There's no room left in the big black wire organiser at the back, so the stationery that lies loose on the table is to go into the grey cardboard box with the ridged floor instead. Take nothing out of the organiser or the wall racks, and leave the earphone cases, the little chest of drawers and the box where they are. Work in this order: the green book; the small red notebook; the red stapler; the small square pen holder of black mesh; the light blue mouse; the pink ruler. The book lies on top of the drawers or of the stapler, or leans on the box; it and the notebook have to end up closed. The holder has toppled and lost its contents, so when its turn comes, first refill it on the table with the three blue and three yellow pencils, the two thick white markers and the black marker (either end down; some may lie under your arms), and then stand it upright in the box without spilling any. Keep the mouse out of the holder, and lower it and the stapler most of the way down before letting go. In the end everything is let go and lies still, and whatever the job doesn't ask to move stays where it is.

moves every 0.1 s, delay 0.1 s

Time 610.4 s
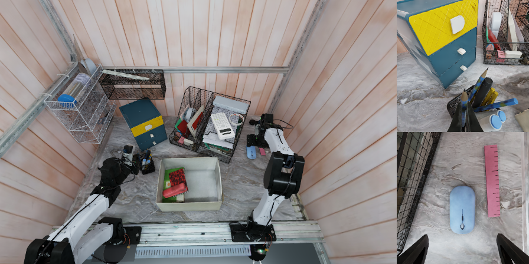C550 R582698391504594533600499491084 L423684363519536591597510476009

L500507499498501499509
L500508498
L500508498
L500507498
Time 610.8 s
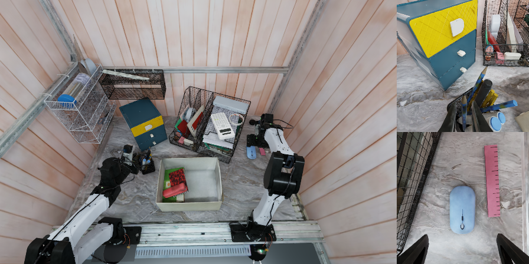C550 R582698391504594533600499491084 L423684363520536591597509476020

L500505499
L500503499
hold
hold
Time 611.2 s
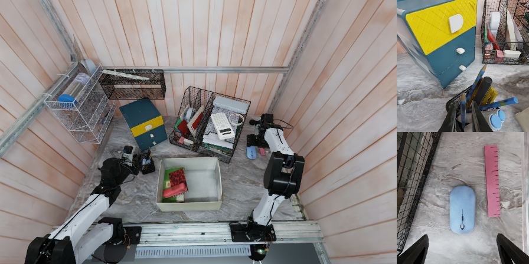C550 R582698391504594533600499491084 L423685363520537591596509475020

hold
L499491494
L498481488
L497468481
L497458478
L494459478496507505500
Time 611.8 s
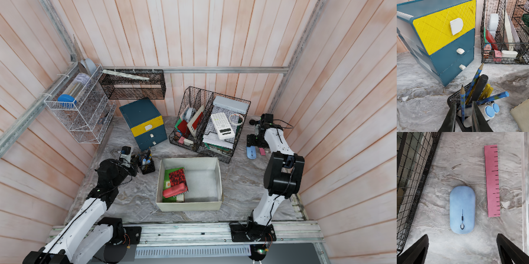C550 R582698391504594533600499491084 L422677358520535592597509476020

L490468477489513510500
L489485482484520514540
L495503485480528516540
L500520489477533515540
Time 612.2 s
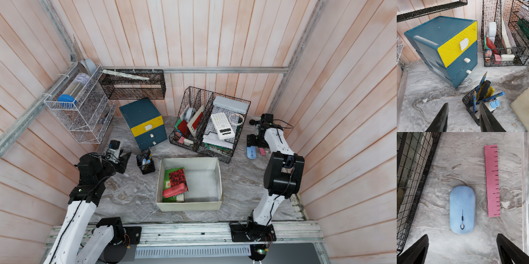C550 R582698391504594533600499491084 L415665355523544587593518466059

L501523490477536513539
L502520491480538511529
L501517491482538509511
L503518491484538507500
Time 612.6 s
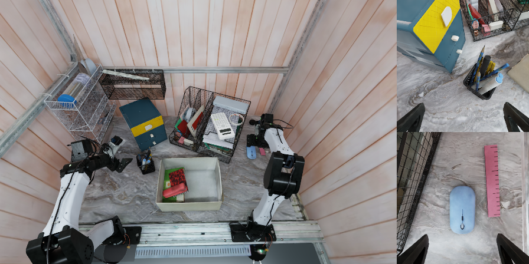C550 R582698391504594533600499491084 L410673357539568563576515437097

L503521491484537505500
L507527492484535503500
L510529493485531501500
L515526493488524500500
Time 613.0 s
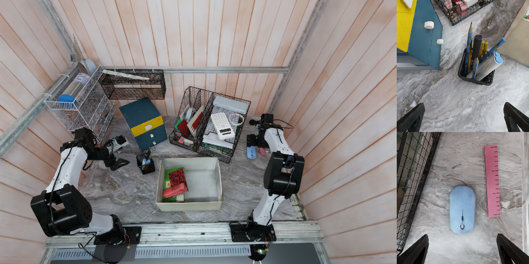C550 R582698391504594533600499491084 L408682360551578537552507415097

L518521493491518499500
L516510492495512500500
L510503493497507500500
L505499493497503500500
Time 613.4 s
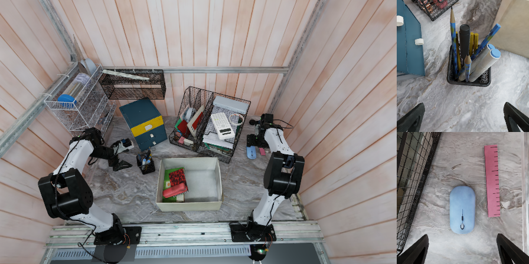C550 R582698391504594533600499491084 L411688360555579526540503408097

L505499493497502500500
L505499493496502500500
L505499493496502500500
L504499494497502500500
